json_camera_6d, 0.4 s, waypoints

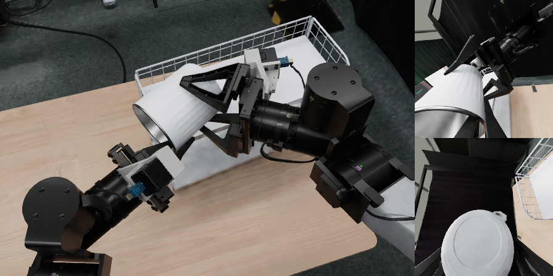R -17 -48 511, -93 -26 24, 10 48 87, 94. L -32 3 501, 73 -62 29, 61 78 13, 8. Camera 785, 0 -51 -86
{"right": {"position": [-0.017, -0.048, 0.511], "rotation": [0.343, -0.840, 0.421, 0.096, 0.477, 0.874], "gripper": 0.094}, "left": {"position": [-0.032, 0.003, 0.501], "rotation": [0.310, -0.078, -0.948, 0.608, 0.782, 0.134], "gripper": 0.008}}

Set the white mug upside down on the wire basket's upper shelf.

{"right": {"position": [-0.018, -0.055, 0.507], "rotation": [0.348, -0.846, 0.403, 0.094, 0.459, 0.883], "gripper": 0.053}, "left": {"position": [-0.031, 0.003, 0.500], "rotation": [0.309, -0.072, -0.949, 0.608, 0.782, 0.139], "gripper": 0.000}}
